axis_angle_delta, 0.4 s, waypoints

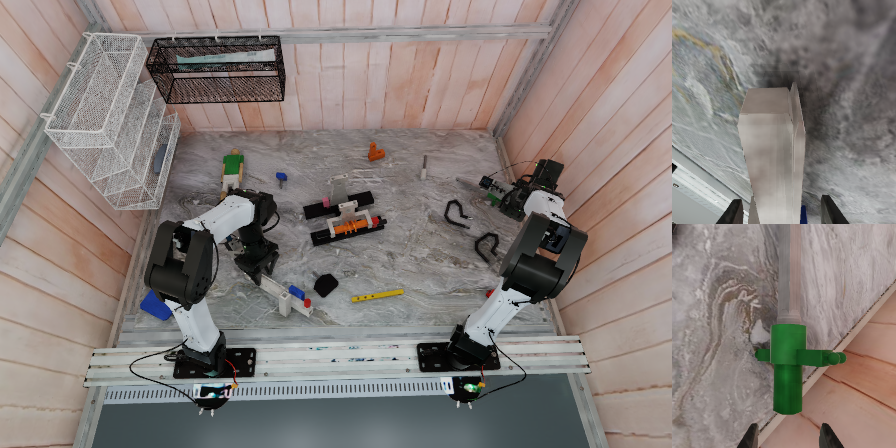R 415 -513 79, 55 -13 -82, 68 -50 54, 34. L 213 194 45, -40 -6 -92, 76 -58 -29, 42. Camera -148 -5 966, 49 0 -87, -2 -100 -1

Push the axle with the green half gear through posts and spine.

right position: 2.6 -0.5 -3.9; rotation: 0.90 -0.38 -0.20 0.4; gripper: 3.4
left position: -1.0 0.0 -1.5; rotation: 0.34 0.94 -0.04 1.4; gripper: 4.3
